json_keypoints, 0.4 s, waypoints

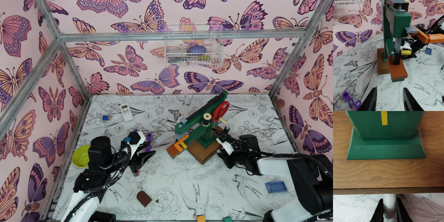R 327 -180 25, 54 45 -71, 64 -77 -1, 16. L 235 140 249, 51 -82 -25, -85 -53 1, 38. Camera -108 70 880, 64 1 -77, 0 -100 -2
{"right": {"points": [262.9, -234.4, 111.0, 315.7, -166.4, 25.4, 338.7, -194.2, 25.1]}, "left": {"points": [173.7, 238.2, 280.0, 210.2, 124.2, 249.8, 259.5, 154.9, 249.1]}}

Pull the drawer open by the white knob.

{"right": {"points": [214.3, -275.7, 112.2, 270.1, -211.9, 26.1, 287.3, -232.8, 26.1]}, "left": {"points": [173.7, 238.2, 279.8, 210.4, 124.3, 249.6, 259.0, 154.6, 249.0]}}
